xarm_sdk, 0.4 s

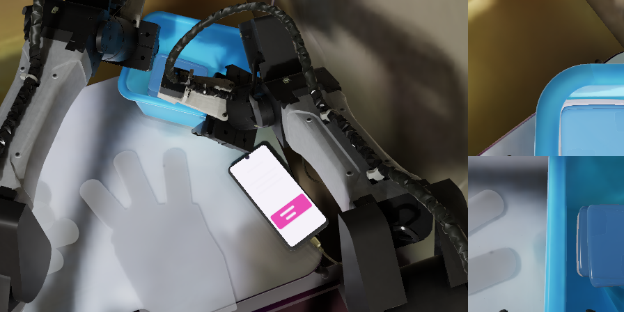R 378 -132 103, 39 50 -77, 87 -47 14, 45. L 514 -70 103, 39 -29 -87, -52 -85 5, 46. Camera 22 -67 878, 34 -11 -93, -27 -96 1
right.set_servo_cartesian([377.9, -132.4, 102.7, 170.1, -38.3, 68.1])
right.set_gripper_position(415)
left.set_servo_cartesian([514.3, -69.9, 102.9, 176.8, -29.1, -30.1])
left.set_gripper_position(417)

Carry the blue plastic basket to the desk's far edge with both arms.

right.set_servo_cartesian([381.6, -136.8, 100.1, 170.0, -37.2, 66.2])
right.set_gripper_position(411)
left.set_servo_cartesian([518.5, -70.6, 101.4, 177.1, -29.8, -28.7])
left.set_gripper_position(411)
